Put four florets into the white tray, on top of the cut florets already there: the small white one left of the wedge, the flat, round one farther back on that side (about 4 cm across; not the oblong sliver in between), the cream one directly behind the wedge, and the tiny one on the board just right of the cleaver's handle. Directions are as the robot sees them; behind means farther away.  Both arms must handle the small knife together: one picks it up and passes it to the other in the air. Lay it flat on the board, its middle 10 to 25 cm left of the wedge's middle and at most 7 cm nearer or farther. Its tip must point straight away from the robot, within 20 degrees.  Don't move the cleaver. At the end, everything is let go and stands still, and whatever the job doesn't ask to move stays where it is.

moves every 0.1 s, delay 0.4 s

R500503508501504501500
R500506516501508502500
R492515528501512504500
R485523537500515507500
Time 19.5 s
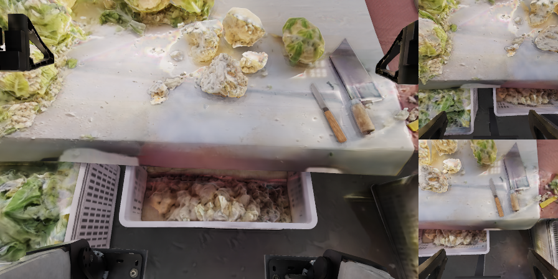C565 R573561305507586550600496493093 L437561310504587549600495502093

R476531546500518510500
R472533553501521512500
R468535556502522513500
R466537558503522514500
R467538557503522514500
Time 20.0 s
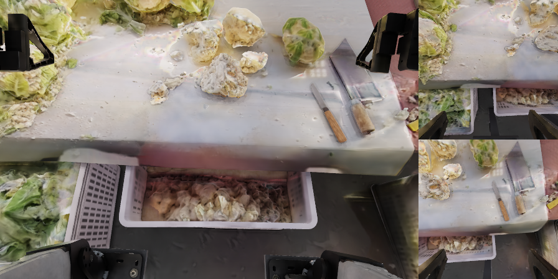C565 R568568314507587548599501484093 L437561310504587549600495502093

R467538558503522514500
R467537558504523514500
R466537559504523514500
R467532559506522514500
R467527561508521513500
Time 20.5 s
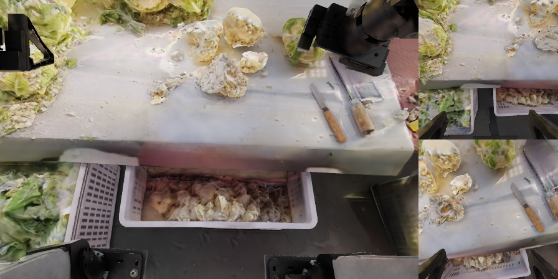C565 R553585335503589545592515464093 L437561310504587549600495502093

R472524557509517511500
R475524554509514509500
R483525543507510506500
R489525536505507503500
R496524524502505501500
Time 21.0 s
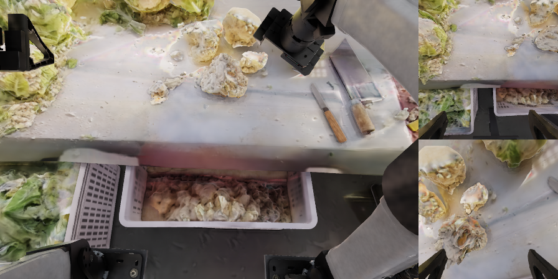C565 R540603355499589545578528445093 L437561310504587549600495502093

R499521516500503499500
R500512510
R501504507
R500499507
R500497507
